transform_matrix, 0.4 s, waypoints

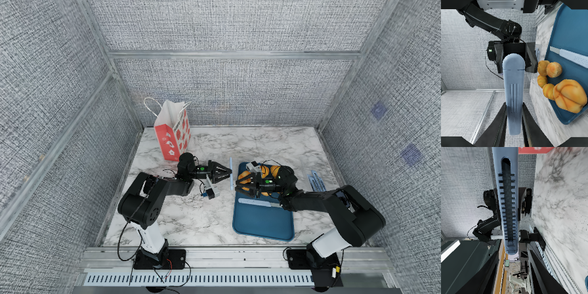R 232 -10 185, 0 100 -2, -5 -2 -100, 46. L 289 26 189, -3 -100 0, -1 0 -100, 23. Camera -133 60 876, 63 0 -77, 0 -100 0
right matrix: 0.999 -0.055 -0.001 0.232 -0.001 -0.020 1.000 -0.010 -0.055 -0.998 -0.020 0.185; gripper: 0.046
left matrix: -1.000 -0.005 -0.025 0.289 0.025 0.002 -1.000 0.026 0.005 -1.000 -0.001 0.189; gripper: 0.023

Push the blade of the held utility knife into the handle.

right matrix: 1.000 -0.015 -0.006 0.232 0.006 -0.011 1.000 -0.010 -0.015 -1.000 -0.011 0.190
left matrix: -1.000 -0.002 -0.026 0.288 0.026 0.001 -1.000 0.026 0.002 -1.000 0.000 0.188; gripper: 0.000
